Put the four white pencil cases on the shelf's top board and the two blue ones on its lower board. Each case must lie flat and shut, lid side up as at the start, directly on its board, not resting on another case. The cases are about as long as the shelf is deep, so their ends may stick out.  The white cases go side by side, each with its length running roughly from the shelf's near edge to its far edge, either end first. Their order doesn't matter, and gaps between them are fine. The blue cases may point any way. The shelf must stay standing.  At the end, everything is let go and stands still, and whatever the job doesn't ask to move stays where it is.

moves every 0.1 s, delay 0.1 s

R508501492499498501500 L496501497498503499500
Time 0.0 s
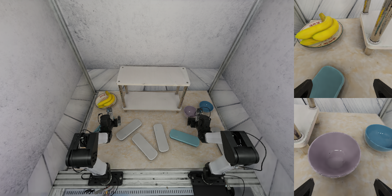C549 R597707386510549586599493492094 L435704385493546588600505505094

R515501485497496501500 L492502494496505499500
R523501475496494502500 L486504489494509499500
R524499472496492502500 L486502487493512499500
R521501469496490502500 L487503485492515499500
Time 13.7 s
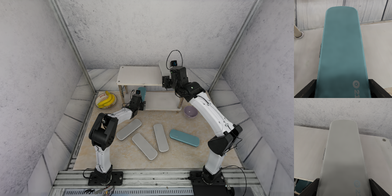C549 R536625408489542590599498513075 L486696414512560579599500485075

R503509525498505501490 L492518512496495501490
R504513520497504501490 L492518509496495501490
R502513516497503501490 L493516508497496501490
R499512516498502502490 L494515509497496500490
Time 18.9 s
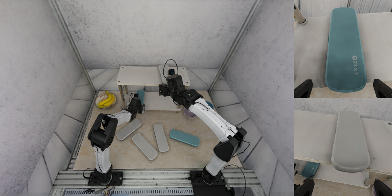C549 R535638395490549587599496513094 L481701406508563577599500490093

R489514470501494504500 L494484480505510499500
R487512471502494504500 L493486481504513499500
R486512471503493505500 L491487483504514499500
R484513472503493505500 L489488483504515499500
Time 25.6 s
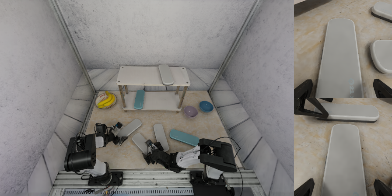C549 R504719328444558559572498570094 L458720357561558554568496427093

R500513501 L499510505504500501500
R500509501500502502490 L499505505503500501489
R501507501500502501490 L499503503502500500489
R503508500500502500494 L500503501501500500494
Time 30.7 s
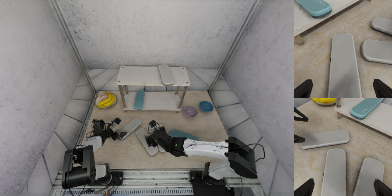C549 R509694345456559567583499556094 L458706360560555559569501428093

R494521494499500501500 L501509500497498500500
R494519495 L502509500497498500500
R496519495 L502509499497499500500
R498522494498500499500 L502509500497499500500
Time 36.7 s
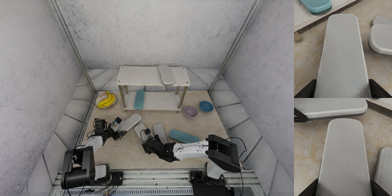C549 R503707340458564565583498556075 L459706361558557558571499430075

R499496501 L500498501
R499496500
R499496500
R499497500
R499497500
hold
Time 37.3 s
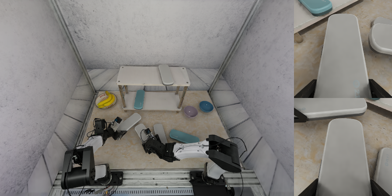C549 R503706340458563565583498555075 L459706361558557558571499430075

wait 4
R502489505
R505479510500501501490
R508467515
R510461519501501501490
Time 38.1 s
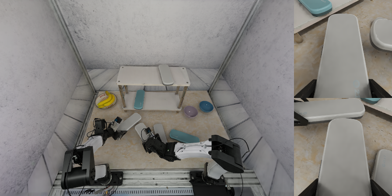C549 R504700342458562567584499554075 L459706361558557558571499430075

R511463518500500500490
R512468515499500498490
R512471513499499497490
R513470513499499497490
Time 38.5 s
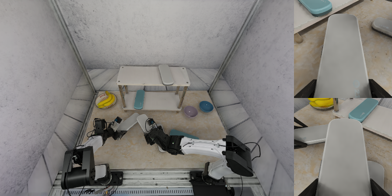C549 R507686349459558570586500551075 L459706361558557558571499430075

R510479509498498498490
R510477510498498498490 L500493501501499500490
R509476510498498498490 L501486502
R511470513499498499490 L501480503501498499490
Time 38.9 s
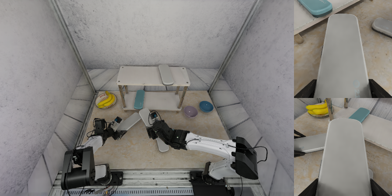C549 R511676354460557572587499549075 L459704361558556559571500430075

R508475509 L501486501
R511466513500498500490 L503475499498496498490
R514458517500499500490 L504462499497495497490
R518446523502499501490 L504443501499493496490
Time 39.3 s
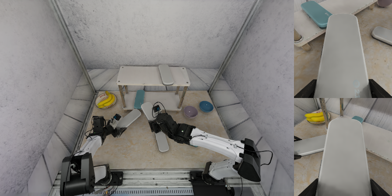C549 R515664359461555574588499548075 L460693363559552562572502431075

R520439525503499501490 L502436502500491496490
R520441523503499501490 L501440498498490496490
R519445523503499500490 L500446495495490495490
R522457526502500499490 L498447496495489495490
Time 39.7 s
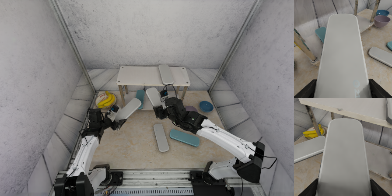C549 R523639369461545580590501543075 L461667365558543570576505435075

R524467529500501498490 L497445497496488495490
R519487527498500497490 L497453500496488496490
R513499522496499496490 L496461503496488497490
R508505518496499497490 L495469507495488498490
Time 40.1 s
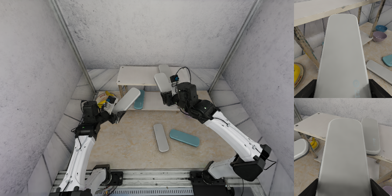C549 R533626378466541585593500537075 L462645364555536575580503440075

R502507513496498498490 L494485507494490499490
R504504515497499499490 L493486515494489499490
R508502517497500499490 L492485520494487500490
R512499522498501500490 L493476526496486500490
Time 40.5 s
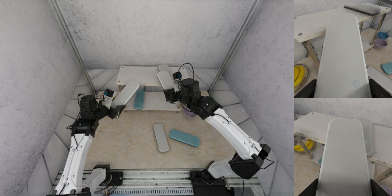C549 R537624382469542585594499535075 L462636366551537578584500445075

R506503517 L492482520497487501490
R509504519498501500490 L491486525497485501490
R512504522498502499490 L490490532496482501490
R512504522 L491493532496484501490
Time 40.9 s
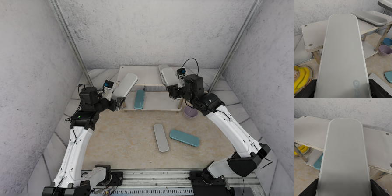C549 R543622387473541587595499530075 L463626373544536582588500453075

R517504525498503500490 L489495537496481501490
R519504527498504500490 L487496540497478501490
R523504533498505500490 L489495547497476501490
R525505535498506500490 L487498550498474502490
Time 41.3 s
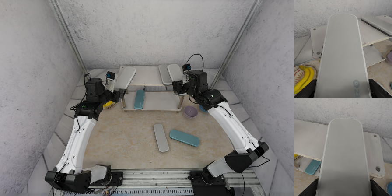C549 R552620394481540590598499521075 L463622384533538586593499465075

R524507536497505500490 L485501551497473502490
R522508537497505500490 L484503550497474502490
R519509540496504500490 L484504550497476502490
R516512542495503500490 L485507549496478502490
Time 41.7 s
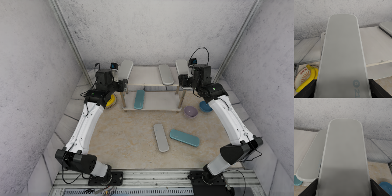C549 R562619405491540591599499511075 L462621399516540590598499483075

R507518541493500500490 L487512545495482502490
R500524540491499500490 L489517542494486502490
R494530534489497500490 L490523534492490503490
R493533528488496500490 L491525529491492503490
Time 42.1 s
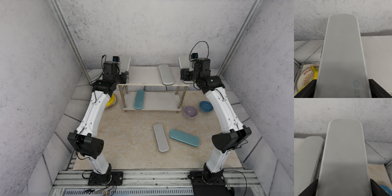C549 R565619417495542590600499507075 L462622412507543590600498493075

R494531518489496500490 L491523519492493503490
R496531513489497500490 L491524515492494503490
R496530511490497500490 L489525512492494503490
R495529512491497501490 L489523513492494503490
